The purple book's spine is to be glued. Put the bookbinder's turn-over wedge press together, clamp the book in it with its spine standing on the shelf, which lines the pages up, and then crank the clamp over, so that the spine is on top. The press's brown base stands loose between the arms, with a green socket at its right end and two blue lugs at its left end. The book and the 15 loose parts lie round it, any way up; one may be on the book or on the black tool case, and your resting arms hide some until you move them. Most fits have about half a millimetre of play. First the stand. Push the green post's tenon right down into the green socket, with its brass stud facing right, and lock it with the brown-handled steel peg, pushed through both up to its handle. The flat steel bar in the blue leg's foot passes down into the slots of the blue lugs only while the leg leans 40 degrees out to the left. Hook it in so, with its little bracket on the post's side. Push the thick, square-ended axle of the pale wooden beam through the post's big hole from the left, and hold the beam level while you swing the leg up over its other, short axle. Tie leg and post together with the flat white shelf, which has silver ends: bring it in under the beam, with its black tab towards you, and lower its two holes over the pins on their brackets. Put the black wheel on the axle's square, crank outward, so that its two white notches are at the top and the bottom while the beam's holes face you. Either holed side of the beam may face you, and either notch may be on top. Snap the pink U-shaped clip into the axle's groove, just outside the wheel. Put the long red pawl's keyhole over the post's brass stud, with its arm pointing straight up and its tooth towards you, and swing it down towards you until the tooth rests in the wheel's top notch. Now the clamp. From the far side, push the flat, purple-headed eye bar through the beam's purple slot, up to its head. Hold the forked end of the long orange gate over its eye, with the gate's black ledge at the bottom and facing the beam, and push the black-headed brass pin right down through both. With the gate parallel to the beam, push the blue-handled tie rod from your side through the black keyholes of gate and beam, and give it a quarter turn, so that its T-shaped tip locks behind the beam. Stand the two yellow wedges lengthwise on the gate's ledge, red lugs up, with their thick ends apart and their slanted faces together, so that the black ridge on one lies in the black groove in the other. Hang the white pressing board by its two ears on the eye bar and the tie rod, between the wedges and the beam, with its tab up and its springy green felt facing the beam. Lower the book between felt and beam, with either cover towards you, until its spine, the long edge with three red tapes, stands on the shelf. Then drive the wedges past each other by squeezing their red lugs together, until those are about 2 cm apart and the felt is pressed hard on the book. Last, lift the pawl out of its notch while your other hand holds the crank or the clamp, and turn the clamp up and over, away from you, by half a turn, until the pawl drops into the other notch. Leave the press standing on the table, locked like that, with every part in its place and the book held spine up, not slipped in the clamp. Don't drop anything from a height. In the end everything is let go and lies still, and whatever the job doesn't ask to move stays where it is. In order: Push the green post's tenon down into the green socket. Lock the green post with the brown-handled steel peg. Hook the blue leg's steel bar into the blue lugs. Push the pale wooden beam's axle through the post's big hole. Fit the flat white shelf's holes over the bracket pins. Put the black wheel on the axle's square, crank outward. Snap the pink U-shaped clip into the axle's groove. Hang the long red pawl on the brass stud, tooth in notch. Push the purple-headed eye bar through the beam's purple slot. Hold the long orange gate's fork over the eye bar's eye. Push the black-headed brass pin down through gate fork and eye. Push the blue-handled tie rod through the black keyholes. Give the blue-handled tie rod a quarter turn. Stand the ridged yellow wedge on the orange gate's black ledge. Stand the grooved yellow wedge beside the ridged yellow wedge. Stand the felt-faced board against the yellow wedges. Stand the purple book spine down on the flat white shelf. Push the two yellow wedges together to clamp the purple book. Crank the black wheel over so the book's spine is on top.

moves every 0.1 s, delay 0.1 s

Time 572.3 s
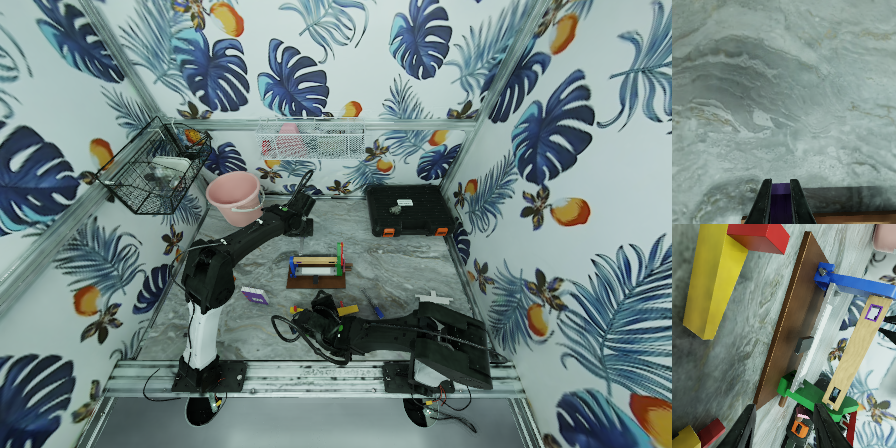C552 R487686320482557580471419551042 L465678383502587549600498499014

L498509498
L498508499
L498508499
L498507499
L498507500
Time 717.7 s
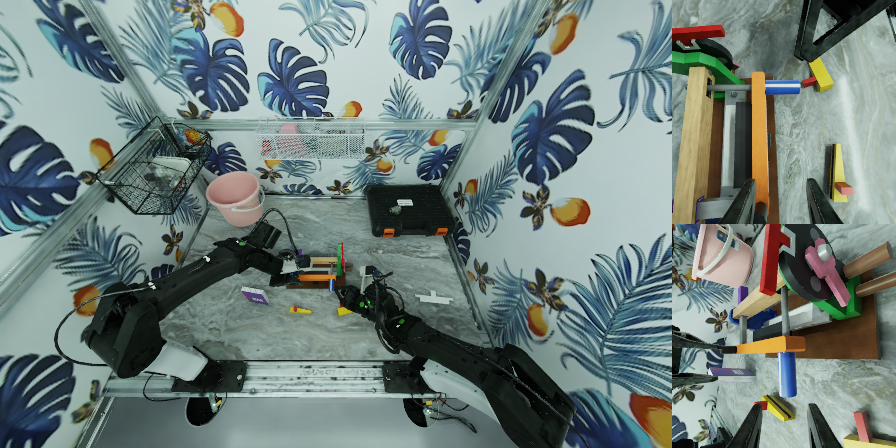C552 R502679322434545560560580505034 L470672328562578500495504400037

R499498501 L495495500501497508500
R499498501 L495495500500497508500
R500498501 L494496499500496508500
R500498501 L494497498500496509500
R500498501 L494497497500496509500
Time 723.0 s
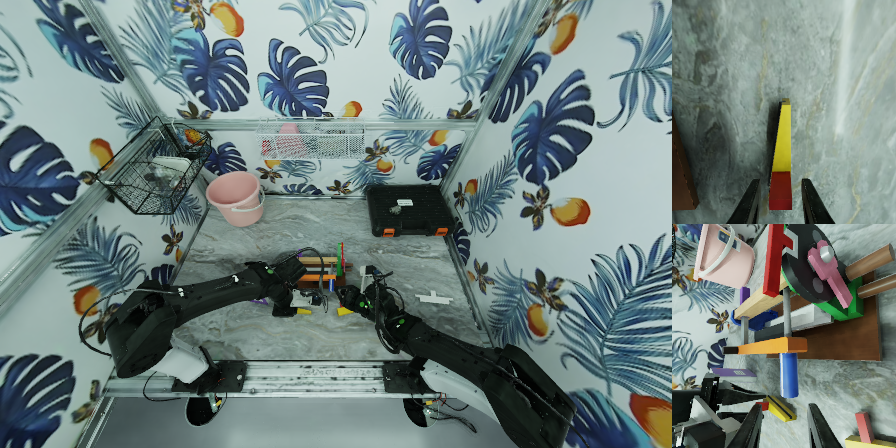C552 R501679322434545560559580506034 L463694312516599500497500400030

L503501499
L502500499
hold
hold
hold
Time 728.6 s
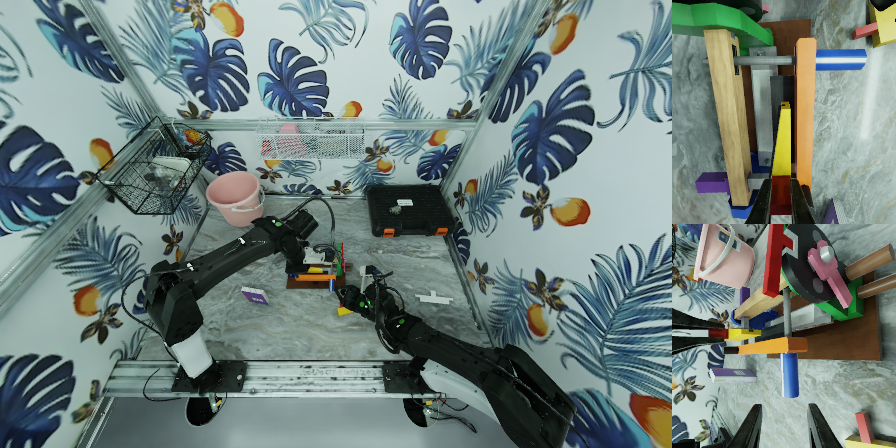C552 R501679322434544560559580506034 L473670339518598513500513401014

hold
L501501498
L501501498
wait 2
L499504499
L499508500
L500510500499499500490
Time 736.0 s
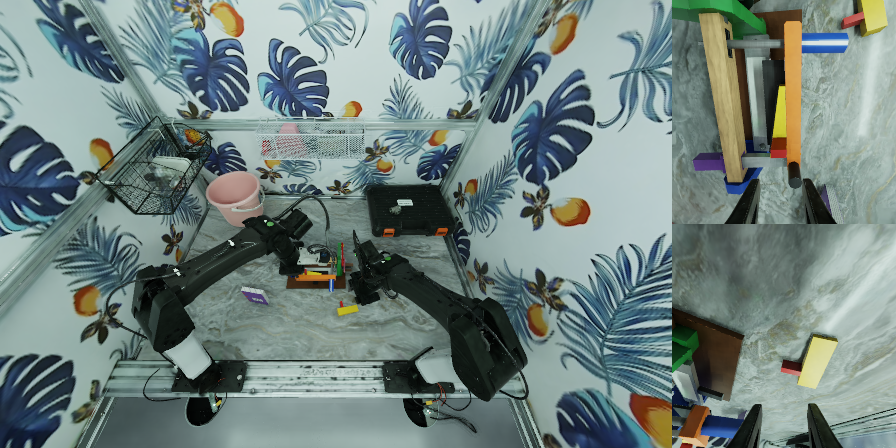C552 R513686318464593502532514406036 L469667336517598512500512401031

R511509481478510495500
R509507482483507496500
R508505482488504496500
R507505483490502497500
R506504486491502497500
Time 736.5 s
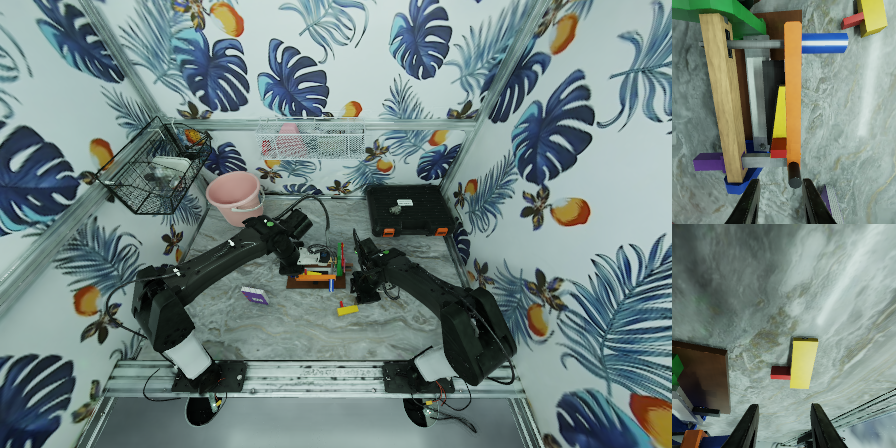C552 R514687317466594494525502403038 L469667336517598512500512401031

R506504486492501497500
R505504488493501498500
R504503491495501498500
R502502495497500499500
R501502497
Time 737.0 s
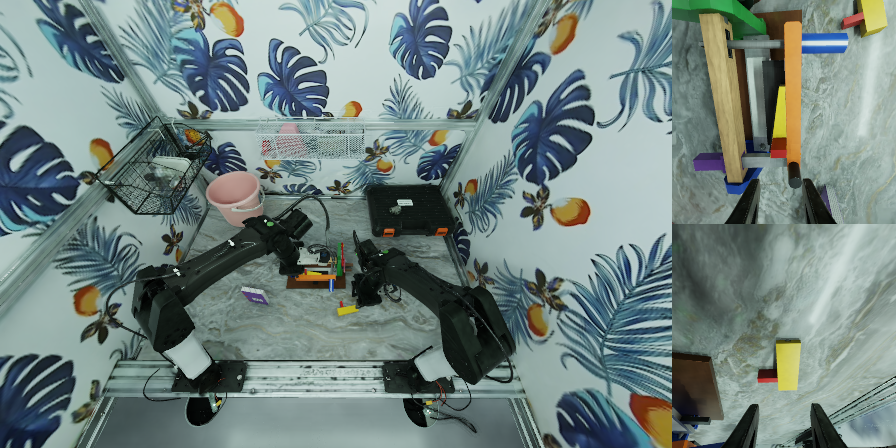C552 R516688314468594488523496403038 L469667336517598512500512401031

hold
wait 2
R500505500
R499509499
R498518499
R498523498
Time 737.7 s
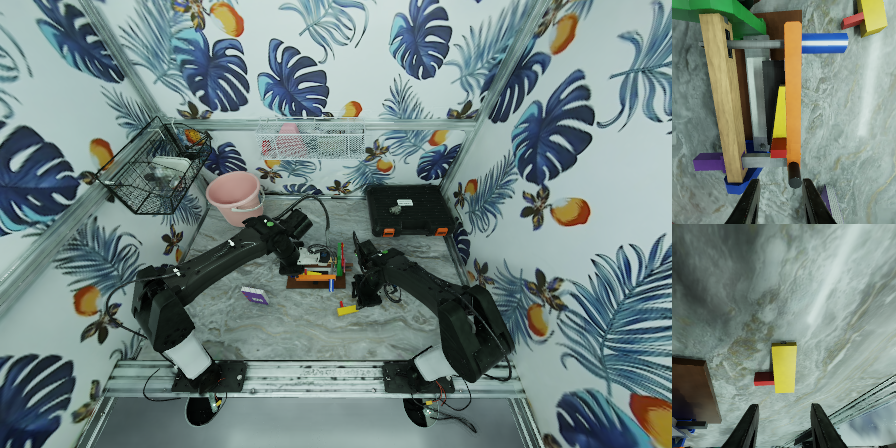C552 R516689314468594487523495403038 L469667336517598512500512401031

R497524499502499500500
R496517501
R495514502503499501500
R496512502
R497513501
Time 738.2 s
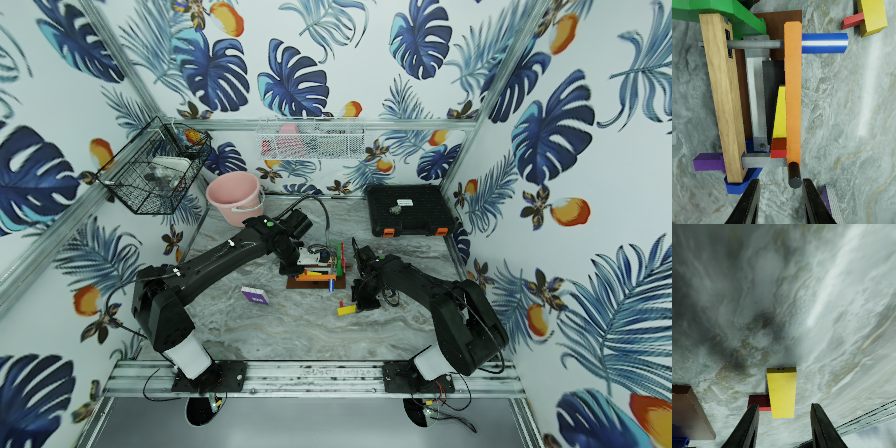C552 R515696313468594487524495403038 L469667336517598512500512401031

R497511499
R497511499
R497511498
R497512498
R498510498
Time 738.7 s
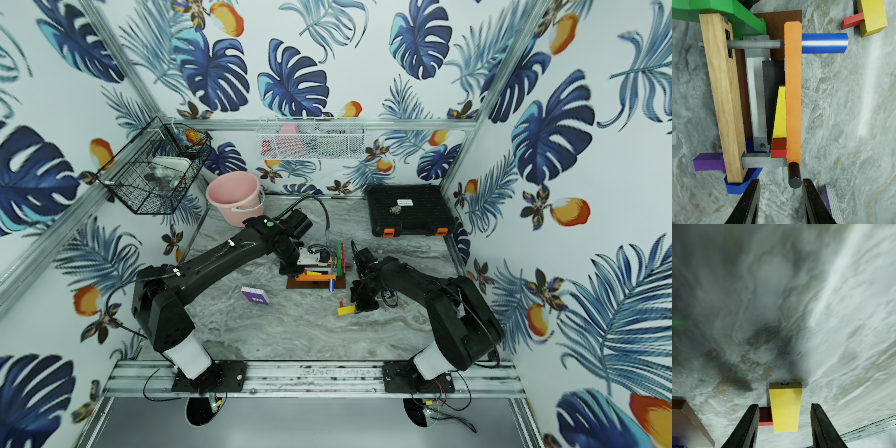C552 R515699313468594487524495403038 L469667336517598512500512401031

R498508499
R498505499
R498505498
R499505497
R499504497
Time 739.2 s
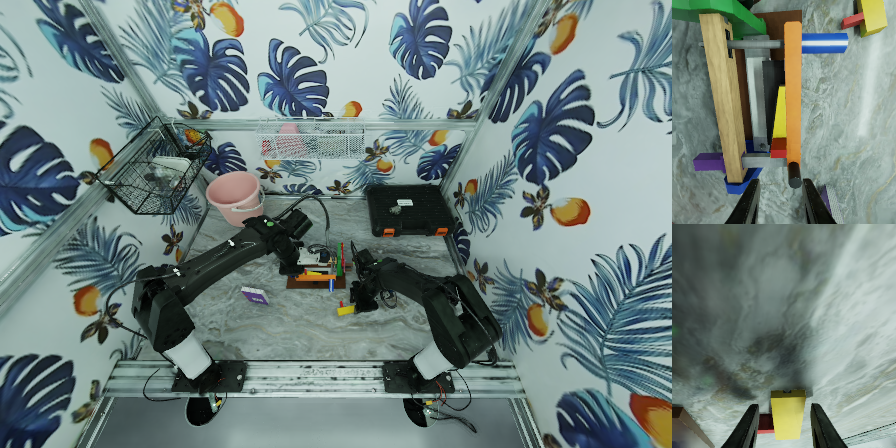C552 R515700313467594488524496403038 L469667336517598512500512401031

R500503498
hold
hold
hold
hold
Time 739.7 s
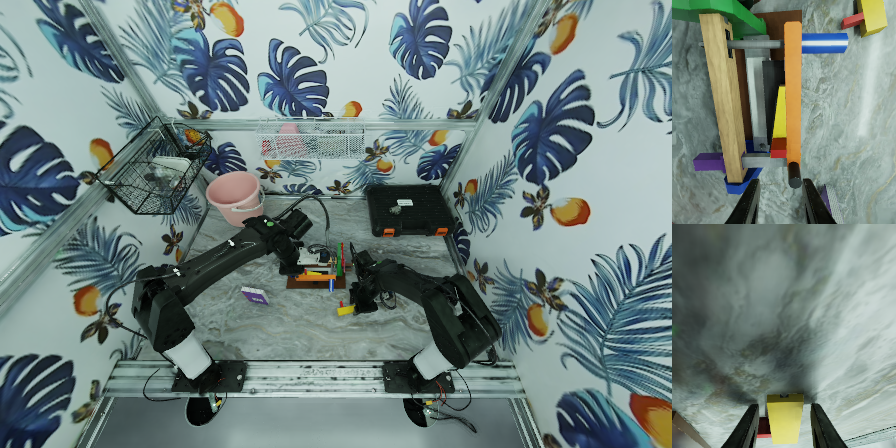C552 R514701313467594488524496403038 L469667336517598512500512401031

R500501499500500499461
R500501499500500500461
R500500500500500500478
R501500500500500500478
R501500500500500500478
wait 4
R501497500 L500496500500501498500
R500493500 L499491500500503495500
R500487500 L499484500499505491500
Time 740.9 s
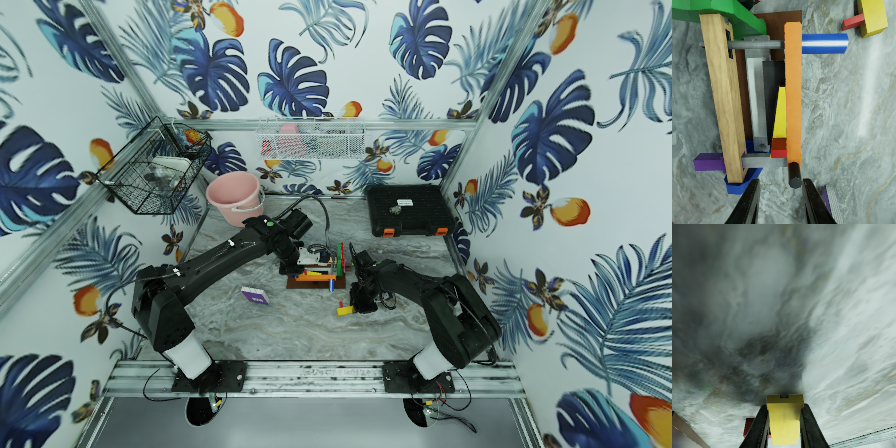C552 R514701313467594488524496403022 L469667336518598511499511401031

R500481500 L499477499500507488500
R502470506501499501490 L500469498500510485500
R503459514503498503490 L501464496501512484500
R507459527506495506490 L502465494500512484500
R513464533507493507490 L501469491499512485500
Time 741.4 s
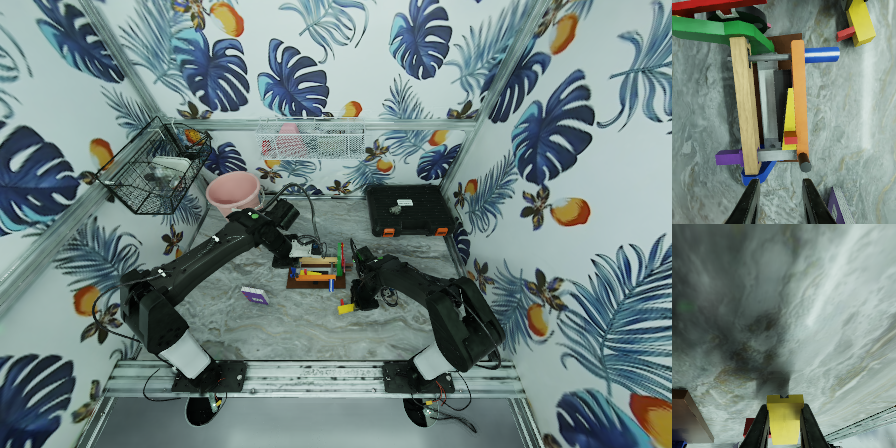C552 R515693316467594489524497403023 L468659339534594510494512401031

R515471531506491508490 L501475489498511487500
R514475531506488508490 L501476490498511488500
R513477532506486508490 L501476490499510488500
R513477535507486509490 L501474490499510487500
R507481524506488508490 L501481489499508490500
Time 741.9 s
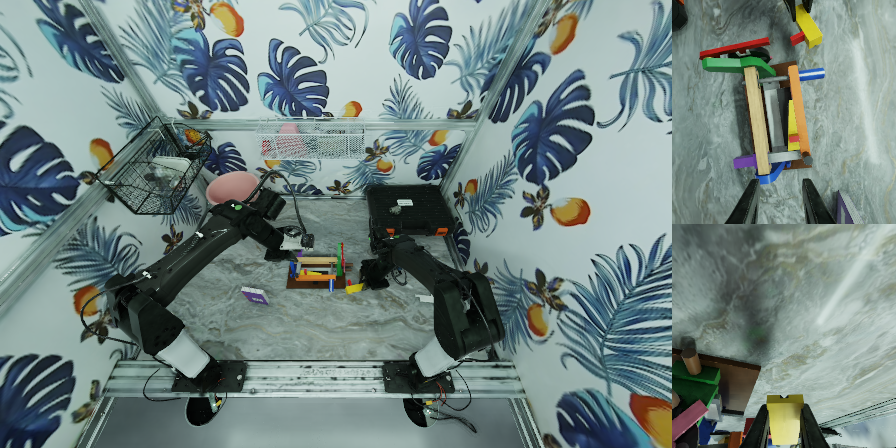C552 R523685331461592493532507405023 L468651339548588505486513402031

R507481524506488508490 L504481492499508490500
R508480526507488508490 L506481494499508489500
R510476535509488509490 L508479498500509488500
R509479529508490508490 L506486498499507490500
R509479527509490508490 L512494502498508491506
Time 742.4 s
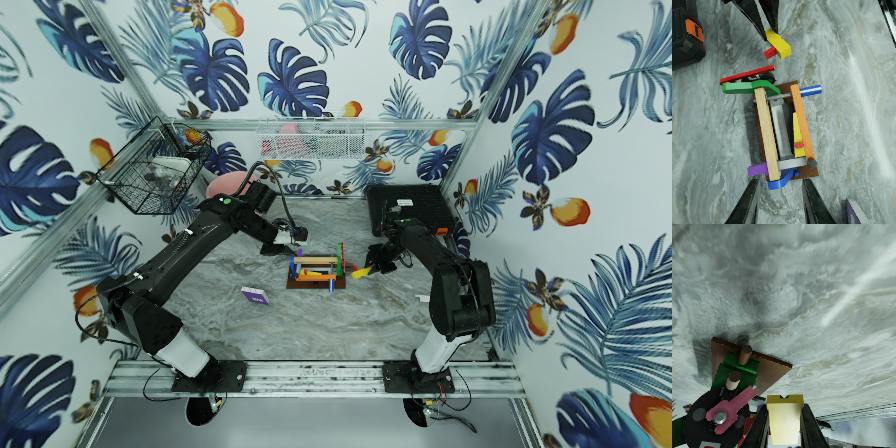C552 R529680343455589497540517410023 L469643340559581504481518404031

R509479528509489508490 L517501507497508491507
R511476535510488508490 L522502513498508489500
R509479529509491507490 L517502510499506491500
R509479528510490507490 L512500505499504493500
R509478527510490507490 L507498500500503496500
